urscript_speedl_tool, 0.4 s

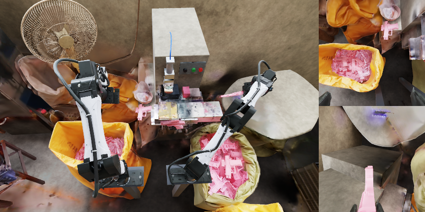R 529 831 647, 8 85 51, 11 50 -86, 19. L -231 613 445, -3 87 49, 100 3 2, 92. Camera 888, 1 84 55, 100 -1 0

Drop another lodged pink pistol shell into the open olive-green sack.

speedl(in_tool([0.017, 0.141, 0.019, 0.07, -0.29, -0.27]), a=5) # right
rq_move(255) # right
speedl(in_tool([0.000, 0.000, 0.000, 0.00, 0.00, 0.00]), a=5) # left
rq_move(0) # left
